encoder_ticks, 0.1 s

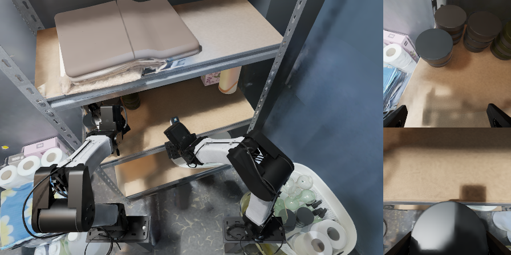R joints 47 99 49 -4 17 20, 315 31 402, 60 21 -77, 35 -94 2, 78. L joints 2 77 40 -11 -25 -27, 341 312 466, 58 45 -68, 62 -79 1, 94. Camera -139 -16 1195, 56 0 -83, 0 -100 0
2579,3176,2609,2007,2242,2271,78,2068,2927,2500,1920,1762,1738,94

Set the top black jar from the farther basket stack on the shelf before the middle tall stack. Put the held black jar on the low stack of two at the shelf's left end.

2592,3256,2692,2039,2200,2209,66,2043,2784,2407,1864,1791,1782,95
